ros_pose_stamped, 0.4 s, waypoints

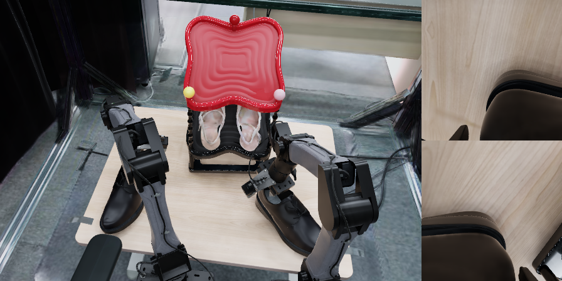R 299 -52 67, 14 19 -97, 77 60 23, 46. L 367 368 67, 24 -12 -96, -96 -16 -22, 46. Camera -366 54 974, 68 7 -73, 13 -99 1
right_pose: {position: {x: 0.2990, y: -0.0519, z: 0.0667}, orientation: {x: 0.431, y: 0.894, z: 0.116, w: 0.021}}
right_gripper: {position: 0.0460}
left_pose: {position: {x: 0.3673, y: 0.3684, z: 0.0675}, orientation: {x: -0.749, y: 0.648, z: -0.134, w: 0.032}}
left_gripper: {position: 0.0464}

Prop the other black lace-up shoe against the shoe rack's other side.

right_pose: {position: {x: 0.3008, y: -0.0498, z: 0.0664}, orientation: {x: 0.433, y: 0.893, z: 0.120, w: 0.024}}
right_gripper: {position: 0.0453}
left_pose: {position: {x: 0.3682, y: 0.3681, z: 0.0659}, orientation: {x: -0.750, y: 0.647, z: -0.134, w: 0.033}}
left_gripper: {position: 0.0453}
